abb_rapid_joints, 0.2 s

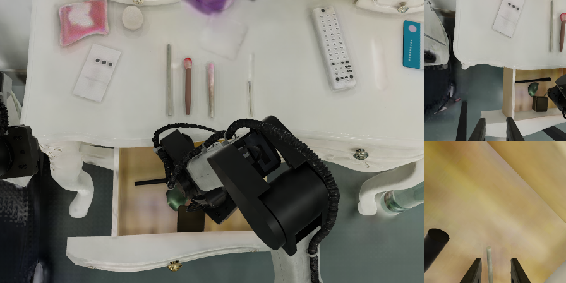R joints 35 118 44 -24 16 84, 224 -130 -90, 7 -30 -95, -75 -65 15, 28. L joints 0 59 52 -54 13 -8, 248 192 173, 46 -22 -86, 2 -97 26, 20. Camera -4 4 895, 34 -12 -93, -3 -99 11
T_ROB_R: MoveAbsJ [35.4,117.9,44.2,-23.7,16.5,84.2], vmax, fine, tool0;
T_ROB_R: g_MoveTo 28.2;
T_ROB_L: MoveAbsJ [-0.3,58.9,51.8,-54.4,12.8,-8.3], vmax, fine, tool0;
T_ROB_L: g_MoveTo 19.6;

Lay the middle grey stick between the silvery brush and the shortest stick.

T_ROB_R: MoveAbsJ [35.3,119.0,43.6,-21.9,17.6,84.3], vmax, fine, tool0;
T_ROB_R: g_MoveTo 28.9;
T_ROB_L: MoveAbsJ [-0.4,58.5,52.1,-54.3,13.0,-7.9], vmax, fine, tool0;
T_ROB_L: g_MoveTo 19.9;
